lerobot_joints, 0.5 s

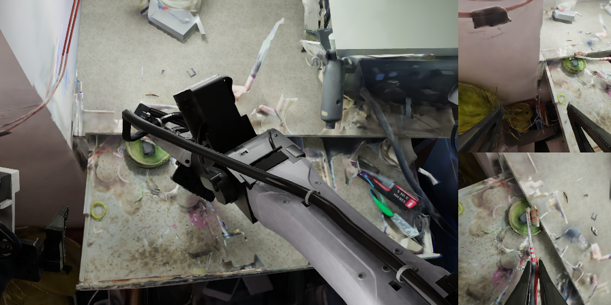R joints 29 106 72 -29 -1 -32, 380 -9 66, 37 25 -89, 84 -49 21, 10. L joints 3 56 18 1 11 8, 296 211 93, 80 -15 -58, -19 -98 0, 91. Camera 147 3 718, 34 -10 -93, -3 -100 9
{"right_j1.pos": 29.4, "right_j2.pos": 106.4, "right_j3.pos": 72.0, "right_j4.pos": -29.2, "right_j5.pos": -1.5, "right_j6.pos": -32.4, "right_grip.pos": 11, "left_j1.pos": 2.6, "left_j2.pos": 56.0, "left_j3.pos": 18.3, "left_j4.pos": 0.7, "left_j5.pos": 11.1, "left_j6.pos": 7.8, "left_grip.pos": 99}

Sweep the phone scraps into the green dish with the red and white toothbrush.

{"right_j1.pos": 32.3, "right_j2.pos": 102.5, "right_j3.pos": 67.7, "right_j4.pos": -28.4, "right_j5.pos": -0.3, "right_j6.pos": -30.3, "right_grip.pos": 0, "left_j1.pos": 2.6, "left_j2.pos": 56.0, "left_j3.pos": 18.3, "left_j4.pos": 0.7, "left_j5.pos": 11.1, "left_j6.pos": 7.8, "left_grip.pos": 100}
